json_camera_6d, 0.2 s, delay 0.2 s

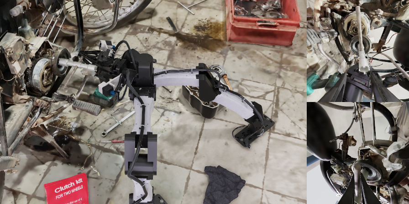R -262 -176 1277, -91 -37 -19, -38 55 75, 10. L -189 -113 1241, -94 -24 23, 3 -75 -66, 50. Camera 1261, 0 -65 -76
{"right": {"position": [-0.262, -0.176, 1.277], "rotation": [0.176, -0.749, 0.639, -0.379, 0.547, 0.746], "gripper": 0.010}, "left": {"position": [-0.189, -0.113, 1.241], "rotation": [-0.328, 0.615, -0.717, 0.030, -0.752, -0.658], "gripper": 0.050}}

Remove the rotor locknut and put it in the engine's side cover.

{"right": {"position": [-0.262, -0.181, 1.275], "rotation": [0.183, -0.808, 0.561, -0.355, 0.477, 0.804], "gripper": 0.000}, "left": {"position": [-0.196, -0.098, 1.175], "rotation": [-0.255, 0.201, -0.946, 0.170, -0.954, -0.248], "gripper": 0.038}}
